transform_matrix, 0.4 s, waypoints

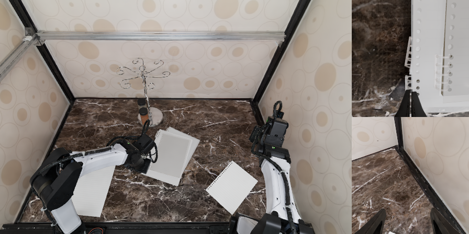R 332 -444 223, 70 -39 -59, -49 -87 -1, 65. L 277 87 32, 22 -4 -97, -32 -95 -4, 5. Camera -124 -57 886, 64 -2 -77, -1 -100 1
right matrix: 0.514 -0.493 0.702 0.332 -0.299 -0.870 -0.393 -0.444 0.804 -0.008 -0.595 0.223; gripper: 0.065
left matrix: 0.920 -0.323 0.222 0.277 -0.323 -0.946 -0.036 0.087 0.221 -0.039 -0.974 0.032; gripper: 0.005

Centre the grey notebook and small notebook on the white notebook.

right matrix: 0.511 -0.493 0.704 0.332 -0.298 -0.870 -0.393 -0.443 0.806 -0.009 -0.591 0.223; gripper: 0.066
left matrix: 0.911 -0.344 0.229 0.287 -0.335 -0.939 -0.077 0.075 0.241 -0.007 -0.970 0.032; gripper: 0.000
